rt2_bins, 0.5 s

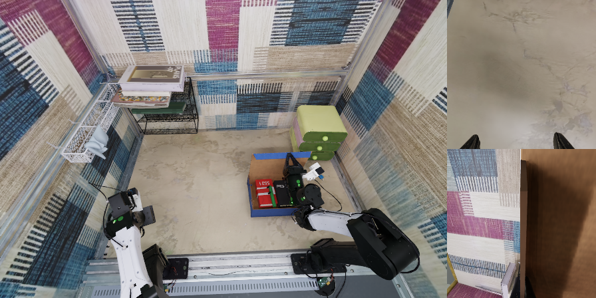R 343 -220 259, 96 2 27, 27 0 -96, 2. L 178 388 104, 43 14 -89, 30 -95 0, 61. Camera -109 46 883, 63 0 -78, -3 -100 -3

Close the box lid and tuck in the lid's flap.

0 126 127 127 129 130 128 211 128 128 128 128 128 128 91
